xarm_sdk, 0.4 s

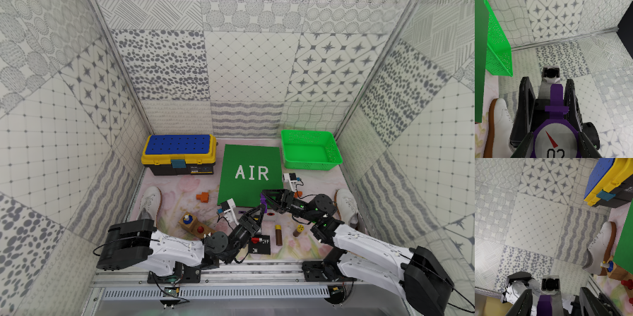R 200 -35 273, 36 93 11, 25 2 -97, 44. L 145 -16 269, 74 -65 18, -24 -1 97, 37. Camera -132 80 886, 63 -2 -77, -1 -100 2
right.set_servo_cartesian([199.7, -34.9, 273.5, -83.4, -13.1, -22.8])
right.set_gripper_position(411)
left.set_servo_cartesian([145.4, -16.5, 269.4, 79.6, -9.3, 50.2])
left.set_gripper_position(351)

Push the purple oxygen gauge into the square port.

right.set_servo_cartesian([199.8, -34.8, 275.7, -82.9, -13.0, -22.9])
right.set_gripper_position(417)
left.set_servo_cartesian([145.6, -18.1, 265.5, 80.4, -9.6, 50.7])
left.set_gripper_position(0)
